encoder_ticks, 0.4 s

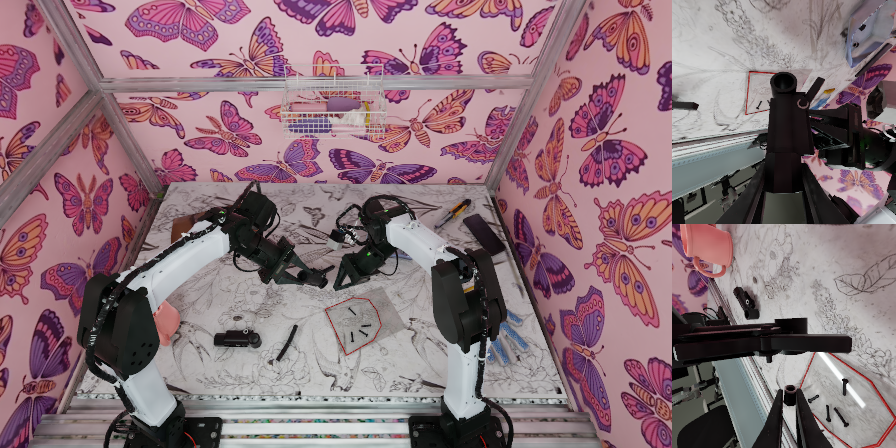R joints 23 113 88 -65 -44 -14, 303 -56 115, -26 65 -72, 49 -56 -67, 10. L joints -27 103 86 -56 43 -69, 298 28 172, -12 -71 -69, 62 -59 51, 30. Camera -116 -51 884, 62 0 -78, 0 -100 -1
2305,3329,3051,1314,1551,1890,10,1744,3223,3029,1413,2537,1259,30

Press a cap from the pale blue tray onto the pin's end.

2309,3307,3051,1324,1535,1892,0,1744,3223,3029,1413,2537,1259,0
